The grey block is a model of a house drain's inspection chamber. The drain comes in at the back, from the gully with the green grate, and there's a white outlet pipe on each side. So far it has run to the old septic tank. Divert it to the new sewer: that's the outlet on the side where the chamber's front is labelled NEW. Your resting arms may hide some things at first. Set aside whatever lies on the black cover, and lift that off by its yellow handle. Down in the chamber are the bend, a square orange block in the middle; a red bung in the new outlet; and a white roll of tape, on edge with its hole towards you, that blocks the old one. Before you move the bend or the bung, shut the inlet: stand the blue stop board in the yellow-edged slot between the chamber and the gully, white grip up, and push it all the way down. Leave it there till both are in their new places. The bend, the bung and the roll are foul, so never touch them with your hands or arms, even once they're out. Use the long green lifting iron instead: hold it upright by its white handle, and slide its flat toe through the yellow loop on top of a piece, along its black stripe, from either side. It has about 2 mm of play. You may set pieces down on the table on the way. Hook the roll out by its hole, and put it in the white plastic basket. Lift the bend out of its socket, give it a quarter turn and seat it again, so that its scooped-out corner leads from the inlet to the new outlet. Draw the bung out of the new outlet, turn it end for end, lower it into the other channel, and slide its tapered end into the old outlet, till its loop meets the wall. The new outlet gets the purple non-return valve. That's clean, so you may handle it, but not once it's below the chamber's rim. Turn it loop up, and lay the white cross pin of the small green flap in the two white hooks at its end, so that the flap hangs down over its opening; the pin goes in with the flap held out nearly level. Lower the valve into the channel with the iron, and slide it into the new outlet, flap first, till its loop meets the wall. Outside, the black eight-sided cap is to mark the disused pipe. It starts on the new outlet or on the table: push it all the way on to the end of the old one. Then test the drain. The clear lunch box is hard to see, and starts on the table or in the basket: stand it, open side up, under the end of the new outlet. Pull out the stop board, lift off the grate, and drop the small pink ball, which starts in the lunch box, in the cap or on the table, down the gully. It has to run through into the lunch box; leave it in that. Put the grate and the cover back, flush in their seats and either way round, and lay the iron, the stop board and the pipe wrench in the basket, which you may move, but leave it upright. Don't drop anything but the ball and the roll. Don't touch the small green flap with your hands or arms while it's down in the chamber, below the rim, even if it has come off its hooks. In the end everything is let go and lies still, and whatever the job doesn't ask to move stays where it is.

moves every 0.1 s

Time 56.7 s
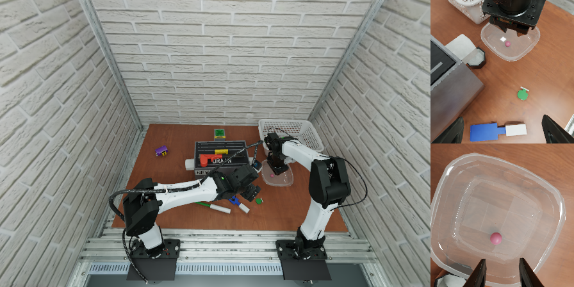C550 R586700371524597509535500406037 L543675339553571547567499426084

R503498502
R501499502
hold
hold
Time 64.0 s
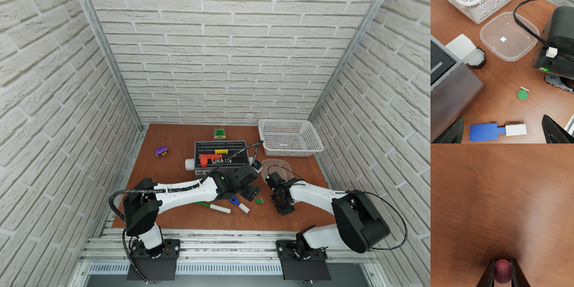C550 R587717328523597508533500406019 L543675339553571547567499426084

R505498506502499497500
R506498505502499497500
R506498505502499497500
R506497505502499497500
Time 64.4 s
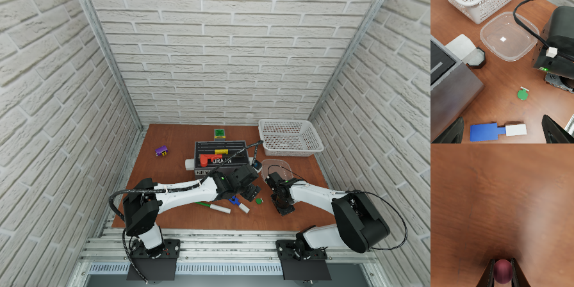C550 R587717328522597508534500406019 L543675339553571547567499426084

R506498505502500497500
R505498505502500497500
R504498504502500497500
R503498502
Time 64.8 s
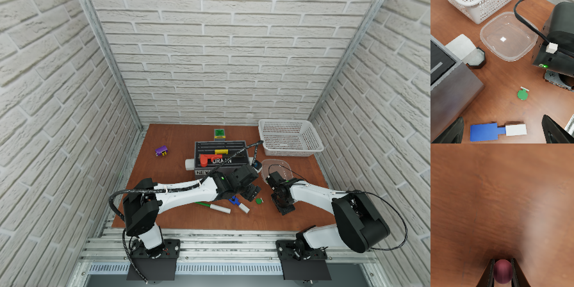C550 R588717329524597510534501406019 L543675339553571547567499426084

R502498500
hold
hold
hold
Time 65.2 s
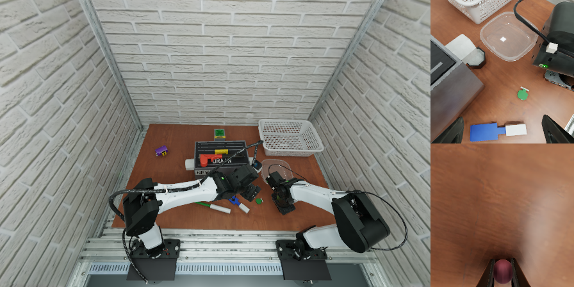C550 R588717329525596510534501406019 L543675339553571547567499426084

hold
hold
hold
hold
hold
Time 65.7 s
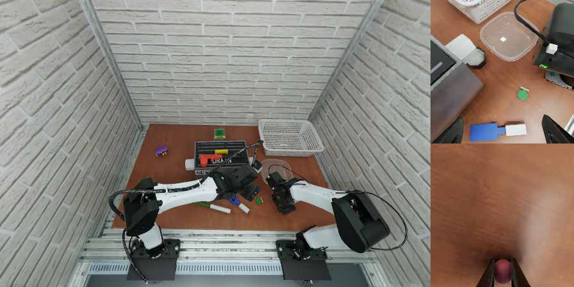C550 R589717329525596509534500406019 L543675339553571547567499426084

hold
R499499501
R499499501
R499500501
hold
R499500501500500500518
R499500501500500500518
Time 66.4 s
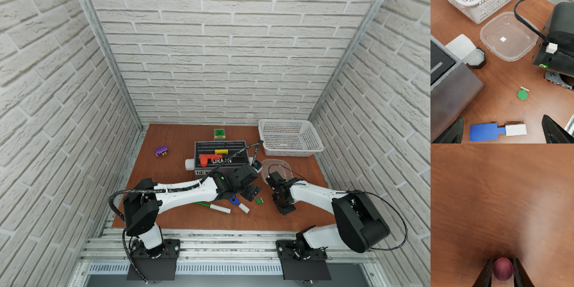C550 R589717329525596509534500406030 L543675339553571547567499426084

R499500501500500500512
hold
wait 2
R498490500
R496479501
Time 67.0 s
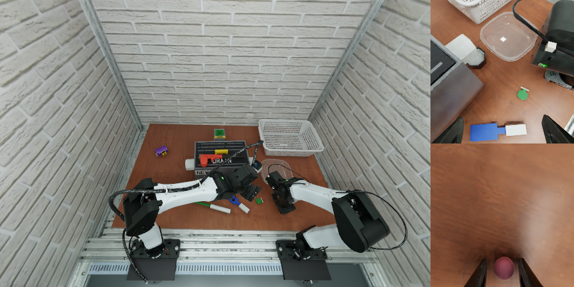C550 R588716329525596509534500406036 L543675339553571547567499426084

R495464500
R496455496500500501500
R505460484497499502500 L509500502501502501500
R514470474493498502500 L517500504502504501500
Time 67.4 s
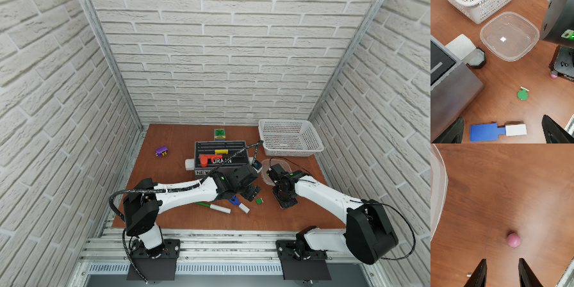C550 R587703331523596513535504406036 L544675339553571547567500425084

R523484462489496502500 L528501506504506502500
R526492458487494502500 L535503507505508503500
R524494459488491503500 L538504507506508503500
R522496459488489503500 L539504507506509503500
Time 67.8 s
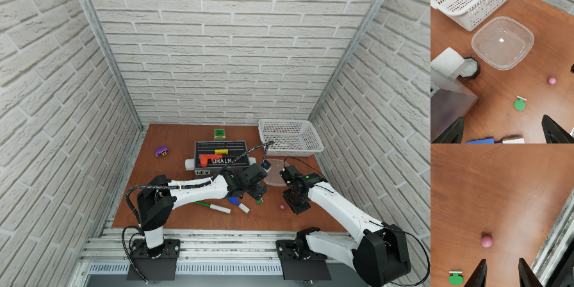C550 R595697322522597508537499407036 L553676341554571546562504421084

R519491466491487505500 L538504507507509503500
R517486472494485506500 L538504507507509503500
R517484477496483507500 L537507506507508503500
R516482483498480507500 L537508506507508503500
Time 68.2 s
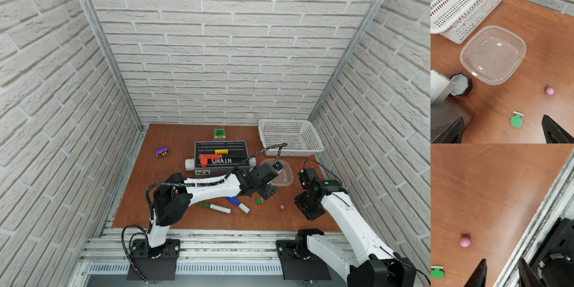C550 R603693314517598506543497410036 L564678343555570545555510417084

R515479495501479506500 L536511506507508503460
R515479505503477505500 L536512506507508503460
R516479517506478502500 L536514505507508503471
R518480525508479501500 L536514505508508503491
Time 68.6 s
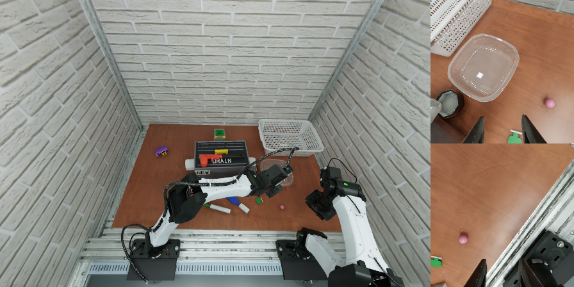C550 R610686314514598510555501416036 L575683344557570544548516413039

R520482528508481499500 L535516504508509503495
R523482530509483498500 L534517503508508503500
R525482531510484497500 L533518503508508503500
R527482532510486496500 L533519503508508502500
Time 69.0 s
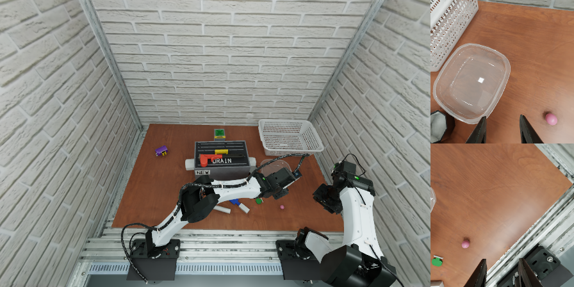C550 R618681320515598514564502423036 L585689344558569543539522411036

R528483532510487496500 L531519502508508502500
R529484532510488495500 L529520502508507502500
R534483531510489494500 L524513502507506501500
R539483532510489492500 L519506502506504500500
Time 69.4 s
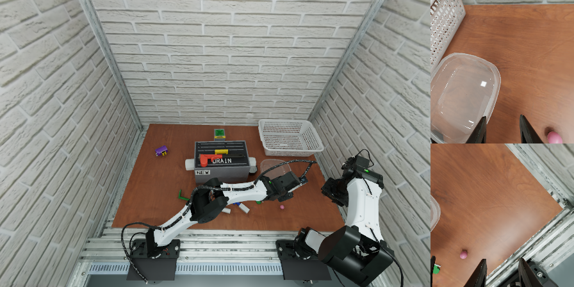C550 R628678326517597517570501428036 L592695344559569542532528409036

R539486530509490492500 L512500502504502499500
R536489527508490492500 L509498503503501499500
R526491520508492494500 L506500503
R518491516508494495500 L505502503
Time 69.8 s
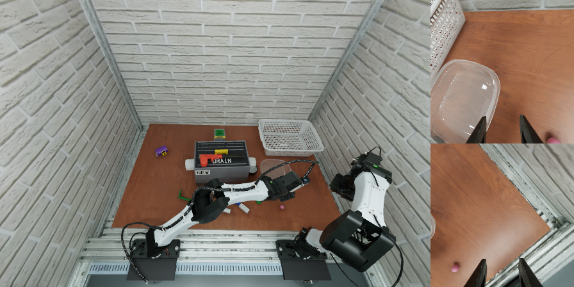C550 R637676330520596520573498432036 L594694344560567542531529409036

R510492513508495496500 L504505502
R507492513507496497500 L504505502
R505493513507497498500 L503505502
R505493512507498498500 L501503501
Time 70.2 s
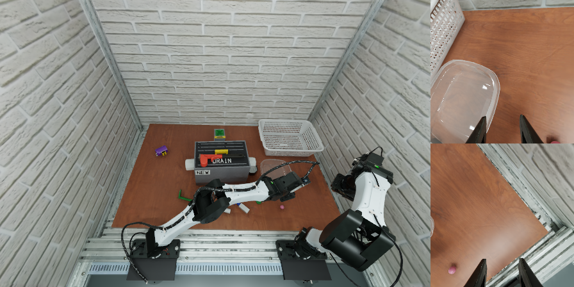C550 R638676330521596520575498434036 L595695345560568543531530410036

R505493512507498498500
R505493512507498498500 L501498500
R504493510506498498500 L501497500
R503495507504499499500 L501498500
